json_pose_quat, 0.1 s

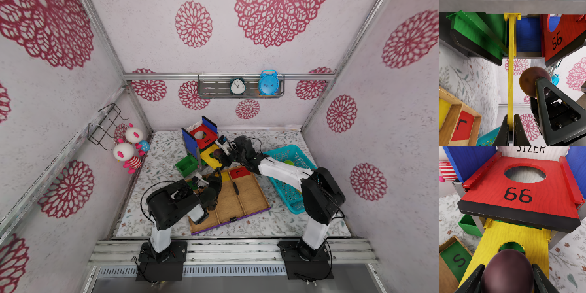R 410 65 174, 49 73 -47, 83 -55 1, 53. L 336 68 128, 98 -20 0, 0 0 100, 7. Camera -61 61 800, 64 0 -77, -1 -100 0
{"right": {"position": [0.410, 0.065, 0.174], "rotation": [0.241, -0.755, -0.407, -0.454], "gripper": 0.053}, "left": {"position": [0.336, 0.068, 0.128], "rotation": [0.547, 0.548, 0.447, 0.448], "gripper": 0.007}}

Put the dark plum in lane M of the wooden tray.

{"right": {"position": [0.377, 0.031, 0.188], "rotation": [0.225, -0.782, -0.386, -0.435], "gripper": 0.049}, "left": {"rotation": [0.548, 0.549, 0.447, 0.447], "gripper": 0.003}}
